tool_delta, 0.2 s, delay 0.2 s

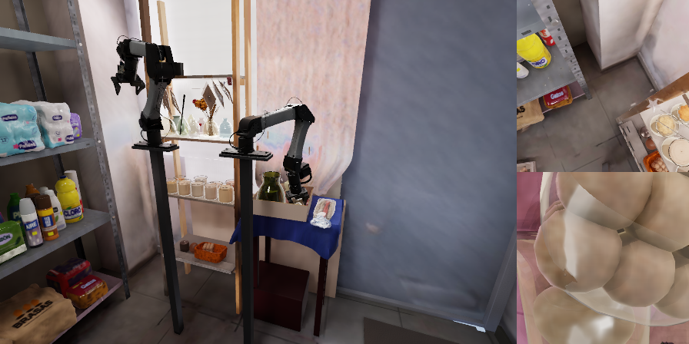R 212 577 1213, 21 97 10, 96 -23 14, 61. L -658 11 1340, -44 80 42, 69 0 72, 92. Camera 260, 0 31 95, 100 0 0

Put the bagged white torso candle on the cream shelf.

R499492515502500499498 L500500500500500500500
